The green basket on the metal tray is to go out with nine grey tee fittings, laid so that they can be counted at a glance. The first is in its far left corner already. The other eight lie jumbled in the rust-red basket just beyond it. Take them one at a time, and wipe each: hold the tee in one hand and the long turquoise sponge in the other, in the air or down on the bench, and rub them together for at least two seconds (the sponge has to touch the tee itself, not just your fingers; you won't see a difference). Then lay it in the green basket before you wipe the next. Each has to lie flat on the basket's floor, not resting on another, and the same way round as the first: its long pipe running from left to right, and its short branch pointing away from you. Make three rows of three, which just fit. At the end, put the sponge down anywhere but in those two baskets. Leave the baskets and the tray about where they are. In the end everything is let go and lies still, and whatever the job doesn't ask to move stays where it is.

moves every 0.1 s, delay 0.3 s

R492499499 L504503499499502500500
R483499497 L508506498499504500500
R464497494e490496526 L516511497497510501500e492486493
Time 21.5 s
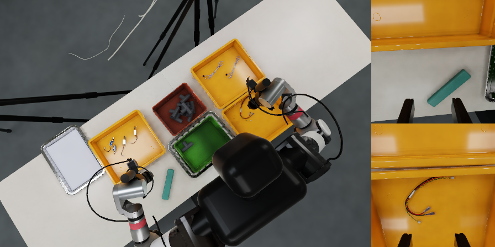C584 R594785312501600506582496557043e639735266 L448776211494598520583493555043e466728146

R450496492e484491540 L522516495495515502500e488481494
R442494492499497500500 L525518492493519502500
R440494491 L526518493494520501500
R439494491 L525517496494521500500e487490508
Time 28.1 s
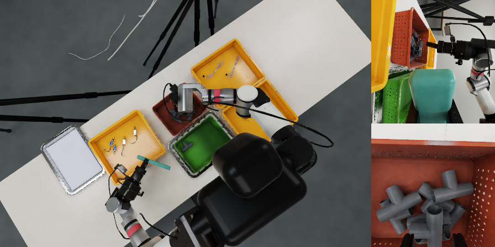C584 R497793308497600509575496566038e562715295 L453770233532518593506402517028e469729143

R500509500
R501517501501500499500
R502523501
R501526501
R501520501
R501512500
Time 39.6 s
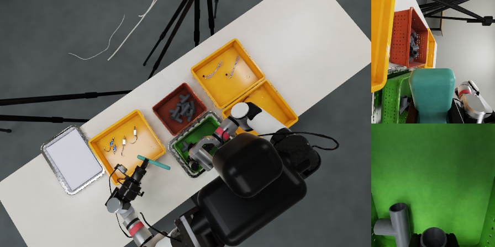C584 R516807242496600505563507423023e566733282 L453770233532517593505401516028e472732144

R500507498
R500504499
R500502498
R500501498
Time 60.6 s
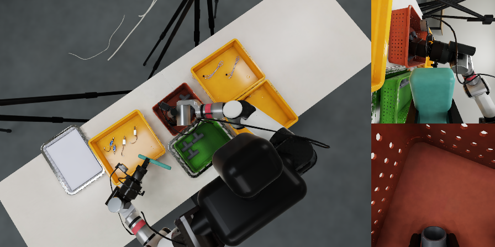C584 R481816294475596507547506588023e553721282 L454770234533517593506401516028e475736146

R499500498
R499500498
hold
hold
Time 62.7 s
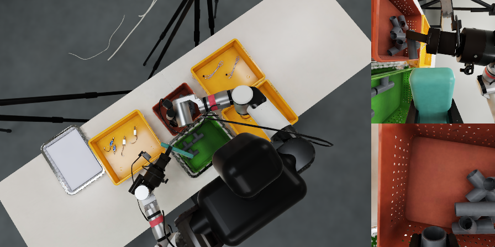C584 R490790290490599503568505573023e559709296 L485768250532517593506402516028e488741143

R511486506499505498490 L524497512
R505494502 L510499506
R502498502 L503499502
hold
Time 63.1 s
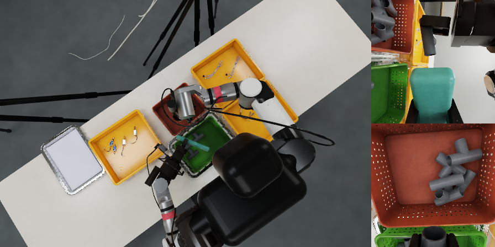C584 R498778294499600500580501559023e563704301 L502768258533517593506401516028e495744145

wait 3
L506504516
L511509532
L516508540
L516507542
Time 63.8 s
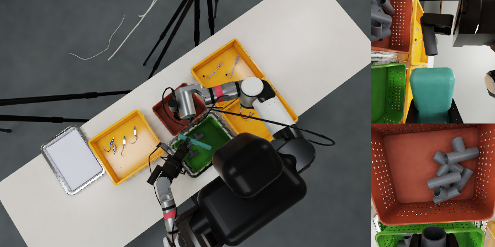C584 R499777294500600500581500559023e564704302 L504768260533517593506401516028e496746147

L513504530
L508502517
L499501509
L494499506
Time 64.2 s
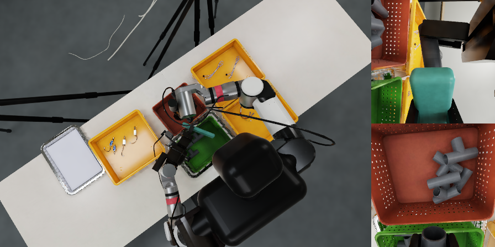C584 R499777294500600500581500558023e564704302 L509771276533517593506401516028e495751159

R499500497 L486499506
R499500497 L480499508
R499500497 L482500507
R499500497 L487501504
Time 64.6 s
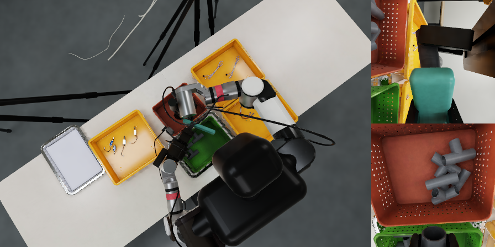C584 R500777295500600501581500558023e564703302 L508772280533517593505401516028e494752163

R499500497 L498501500
R499500497 L506501498
R499500498 L516501494
R499500498 L522501492
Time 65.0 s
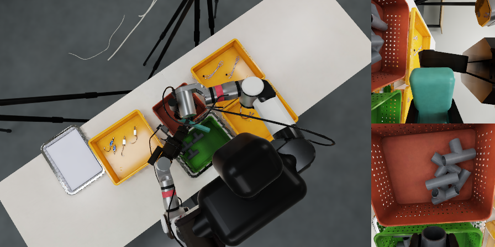C584 R500777295500600500581500558023e564703302 L502772282533517593506401516028e492752166

R499500498 L520500493
L515499496
L505498499
L497498502
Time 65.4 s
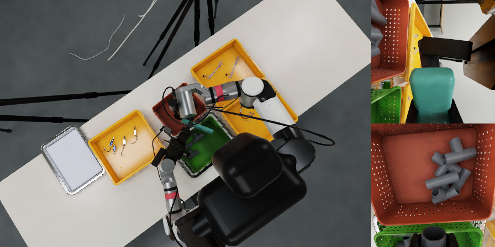C584 R500777295500600500581500558023e564703302 L507772280532517593506401516028e494752164

L488498505
L481498508
L482500507
L487501505
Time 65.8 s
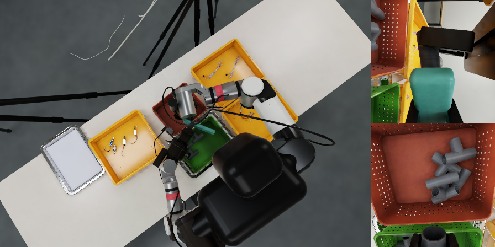C584 R500777295500600500581500558023e564703302 L508772280533517593505401516028e494752164

L498501500
L506501497
L515501495
L522501493
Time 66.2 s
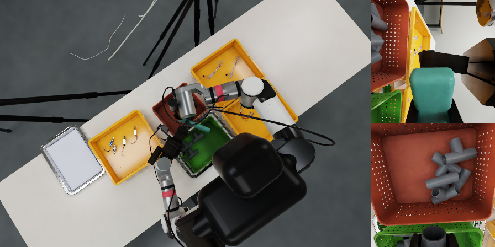C584 R500777295500600500581500558023e564703302 L503772282533517593506401516028e492752166

L521499493
L517498495
L506498499
L498498502
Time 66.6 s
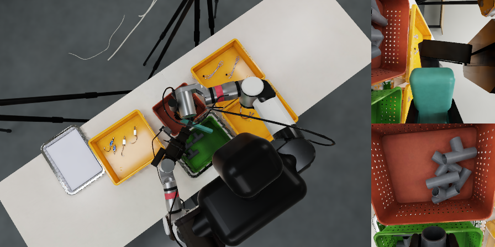C584 R500777294500600500581500558023e564704302 L507772280532517593506401516028e494752164

L488498505
L481498508
L482499507
L487501505
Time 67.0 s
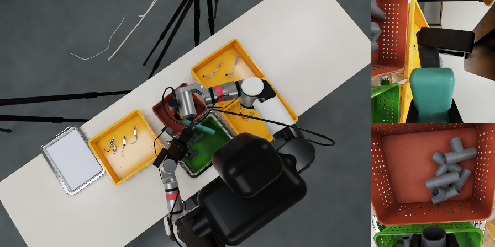C584 R500777295500600500581500558023e564704302 L508772279533517593506401516028e494752163

L493501503
L497500501
hold
hold
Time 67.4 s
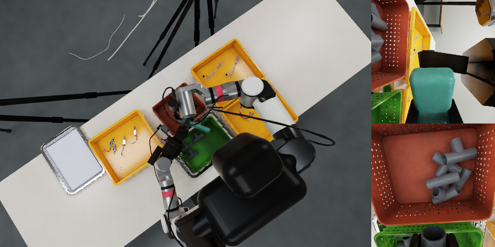C584 R499777295500600500581500558023e564704302 L502772282533517593505401516028e491752166

L497498492
L494496484
R503503495500495500490 L487495467
R507507490500491501490 L481494453
R515514477498480502490 L470496449
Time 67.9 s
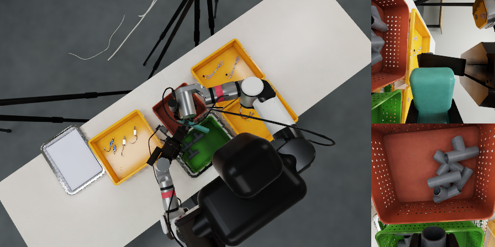C584 R499777294500600499581501559023e564704302 L501771280533516593506401515028e491751164

R521519468497469503490 L464497451
R522521463497463505490 L456500457
R522520464498460506490 L453503460
R522519465498460507490 L450503463
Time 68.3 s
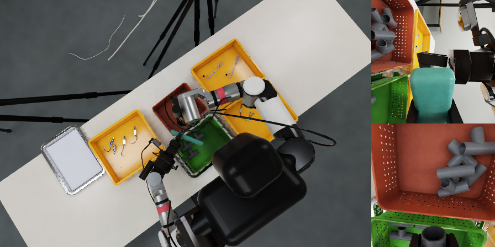C584 R502780285497600496565505576023e567706303 L492768262533516593506401515028e489746151

R521519466499460508490e518518498 L449503465
R521520466500460508490e517520497 L450503467e484493501
R521520463499460509490 L451503469e482494505
R521520462500463509490 L465501478
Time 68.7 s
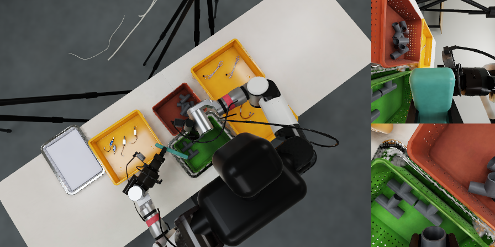C584 R511788269491599488509512599023e574711304 L472769246533516593506401515028e484741145

R522521463501467509490 L477500486
R517516472501477506490 L491500494
R513511481500487503490 L497500498
R505505492501494502490e505508496
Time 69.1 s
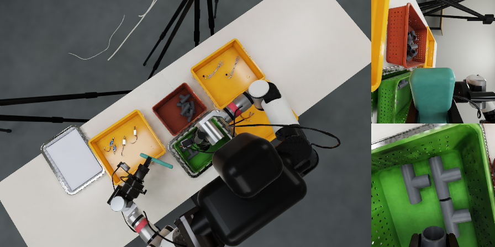C584 R518795253485597481452510587023e579717302 L456770234533517593506401516028e478738146

R503503498e504506497
hold
R500501502
R501501502
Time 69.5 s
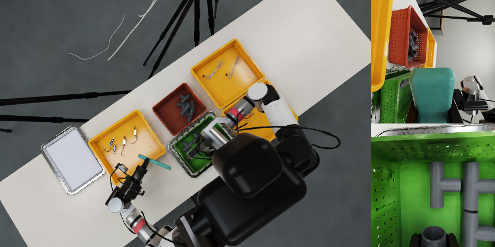C584 R523799246484596478437507577023e580720301 L454770234532517593506401516028e476738147

R501501502
R501501502
R500501503
R500501503
R501501502
R501501502
R501501503
R501501502
R501501502
R501501502
R500501502
R500501502
R501501502
R501501502
R500501502
R500501502
R500501502
R500501502
R500501502
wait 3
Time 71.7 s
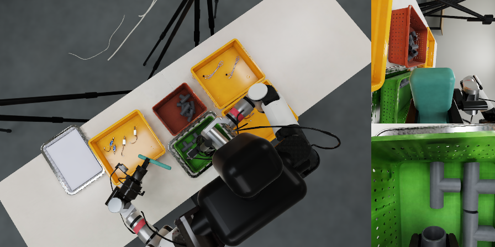C584 R522799246484596479437507577023e580721301 L454770233533517593506401516028e476738147

R501512500500500500506
R501523500
R503532498
R501536498
R502527498
R501515497
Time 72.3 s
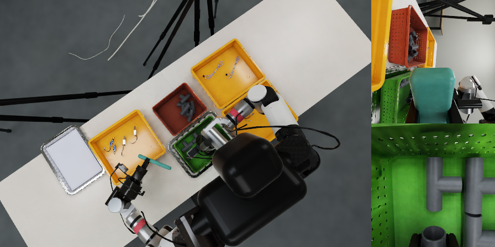C584 R523805247484596479437506577023e581723299 L454770233533517593506401516028e476738147

R500507497
R500504498
R500501498
hold
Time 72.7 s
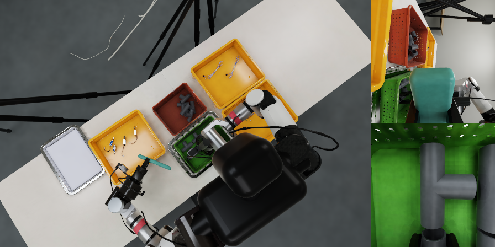C584 R523815247484597479437506577023e581727296 L454770233533517593506401516028e476738147

hold
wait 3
R500500499499500500514
R500500499499500500507
hold
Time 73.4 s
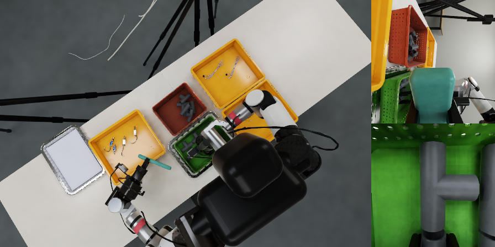C584 R523815246484596479437506577023e581728296 L454770233533517593506401516028e476738147

hold
hold
hold
hold
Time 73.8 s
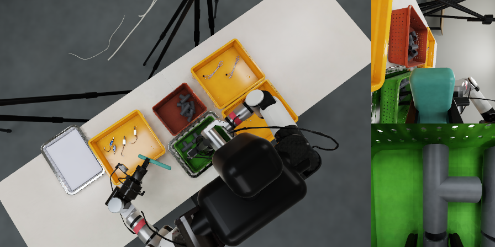C584 R523815246484596478437507577030e581727296 L454770233533517593506401516028e476738147

R500492501
R500483501
R498466504500510498500
R497454506500520496500
R493458518500529494507
R492467530500535493507
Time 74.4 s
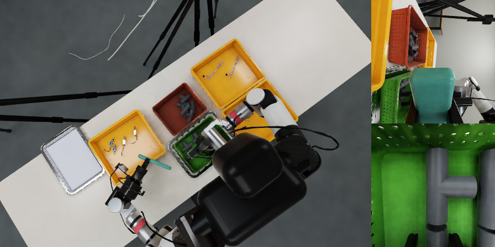C584 R523810246485596478440508579030e582726297 L454770233533517593506401516028e476738147

R490479539501539494500e510501501
R489488540501541494500e509507498
R491496540500542494500
R490498537500542496500
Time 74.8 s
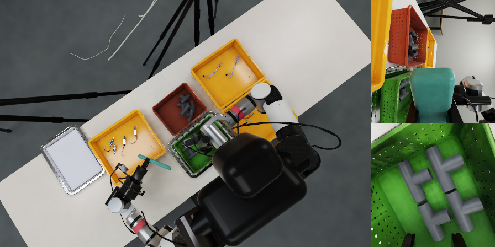C584 R521795255485598485482512598036e583722301 L454770233533517593506401516028e476738147

R491499536500542497500
R490499536501542498500
R491500537501542498500
R491500536501542499500e496512489
